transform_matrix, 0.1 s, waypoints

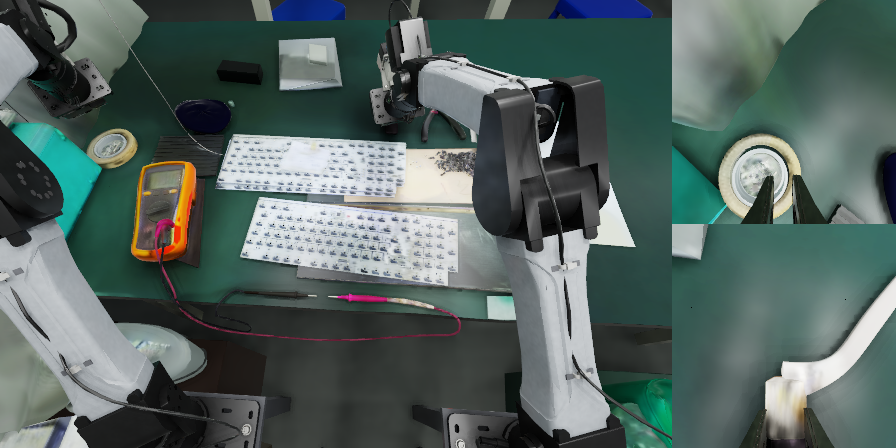R 604 -57 18, 57 16 -81, 27 -96 0, 24. L 522 523 110, 46 38 -80, 64 -77 -1, 14. Camera 56 3 530, 46 6 -89, 6 -100 -4
right matrix: 0.777 0.269 0.569 0.604 0.214 -0.963 0.163 -0.057 0.592 -0.005 -0.806 0.018; gripper: 0.024
left matrix: 0.621 0.638 0.456 0.522 0.509 -0.770 0.385 0.523 0.596 -0.007 -0.803 0.110; gripper: 0.014

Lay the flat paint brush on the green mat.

right matrix: 0.781 0.262 0.567 0.601 0.211 -0.965 0.154 -0.053 0.587 -0.001 -0.809 0.010; gripper: 0.000
left matrix: 0.624 0.638 0.451 0.521 0.507 -0.770 0.387 0.523 0.594 -0.013 -0.804 0.110; gripper: 0.013
